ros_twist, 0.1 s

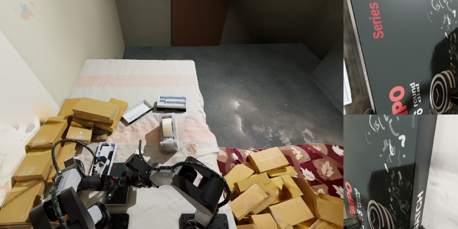R 163 136 22, 6 62 -79, 7 -79 -61, 28. L 158 212 25, 25 -47 -84, -12 -88 46, 48. Camera -94 -64 849, 63 -1 -78, 0 -100 1

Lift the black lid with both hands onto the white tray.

right_twist: {linear: {x: 0.000, y: 0.000, z: 0.000}, angular: {x: 0.00, y: 0.00, z: 0.00}}
right_gripper: {position: 0.028}
left_twist: {linear: {x: -0.001, y: 0.004, z: -0.002}, angular: {x: -0.01, y: 0.01, z: -0.03}}
left_gripper: {position: 0.048}
